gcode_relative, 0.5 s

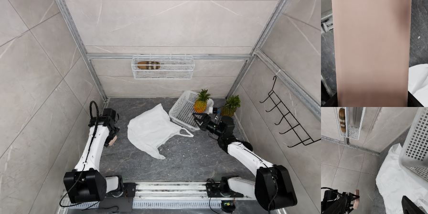R 351 -151 244, 68 72 -13, 17 -32 -93, 75. L 239 373 184, 15 31 -94, 91 -40 1, 68. Camera -120 68 897, 65 0 -76, 0 -100 1

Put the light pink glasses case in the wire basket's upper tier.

T1 G91 G1 X-15.6 Y34.4 Z-3.9 A4.6 B3.1 C5.3 S76.2
T2 G91 G1 X63.5 Y-103.5 Z42.0 A0.9 B-2.5 C-34.1 S27.1
